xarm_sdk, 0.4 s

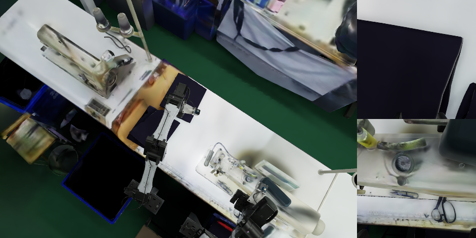R 276 -215 301, 44 3 -90, 4 -100 -2, 94. L 502 268 67, 16 -9 -98, -95 -29 -12, 33. Camera 172 77 1389, 21 13 -97, 55 -84 0
right.set_servo_cartesian([275.7, -215.3, 300.9, -178.8, -26.4, 1.5])
right.set_gripper_position(849)
left.set_servo_cartesian([502.1, 267.9, 66.5, -172.8, -7.7, -74.1])
left.set_gripper_position(300)

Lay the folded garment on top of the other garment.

right.set_servo_cartesian([275.7, -215.2, 301.0, -178.7, -26.5, 1.5])
right.set_gripper_position(850)
left.set_servo_cartesian([491.3, 240.0, 71.2, -175.9, -1.8, -80.9])
left.set_gripper_position(309)
